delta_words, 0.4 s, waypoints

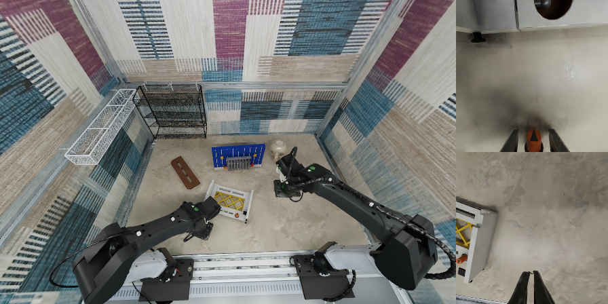R 216 668 310, -15 97 21, 99 14 3, 6. L -127 784 175, 0 100 1, 94 0 -33, 33. Camera 799, -1 77 63, 100 1 0

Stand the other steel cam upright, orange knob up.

R left 53 down 9 away 6 tipnear 6 cw 8 tipleft 4 close 6 L down 2 tipnear 1 ccw 1 close 33
